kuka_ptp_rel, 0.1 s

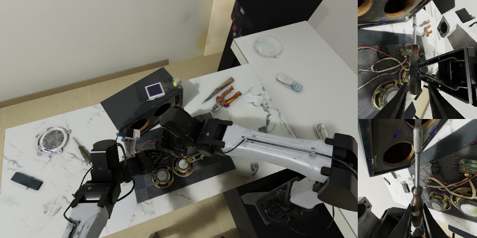R joints 41 106 80 -27 -12 75, 345 32 133, 31 54 -78, -41 -66 -63, 21. L joints -23 93 56 -14 44 -27, 315 51 137, 15 -82 -56, -28 -58 77, 42. Camera 171 40 720, 37 -17 -91, -41 -91 0

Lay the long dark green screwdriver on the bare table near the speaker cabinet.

R: PTP_REL {A1 -0.04, A2 -0.06, A3 -0.07, A4 -0.08, A5 0.05, A6 0.13}
R: GRIP(0.0)
L: PTP_REL {A1 0.05, A2 0.08, A3 0.08, A4 -0.22, A5 -0.34, A6 0.19}
L: GRIP(0.0)
